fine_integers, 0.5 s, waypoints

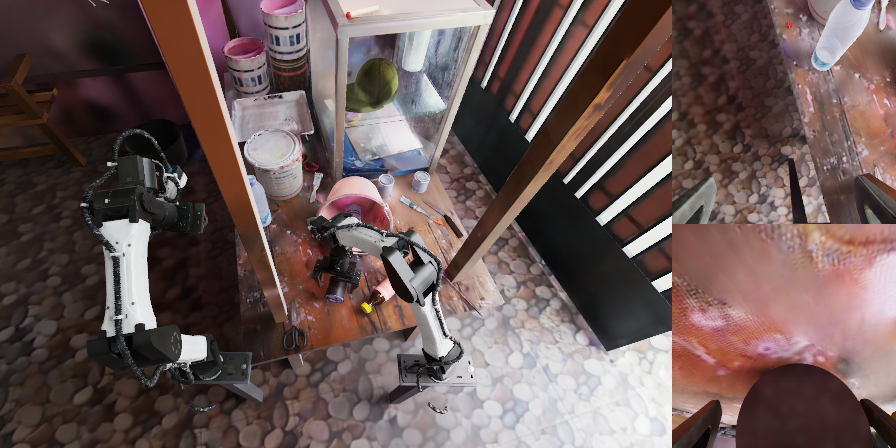R 229 -27 28, -34 7 -94, -21 -98 1, 93. L 281 347 304, 48 -3 -88, -3 -100 1, 93. Camera -172 -15 973, 56 -1 -83, 1 -100 2
22852,-2732,2752,-30462,3248,5488,9328,28136,34738,30413,30226,-461,7786,9339

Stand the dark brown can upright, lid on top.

23962,-2874,8631,-30917,3433,2975,9352,28136,34737,30418,30226,-462,7785,9376
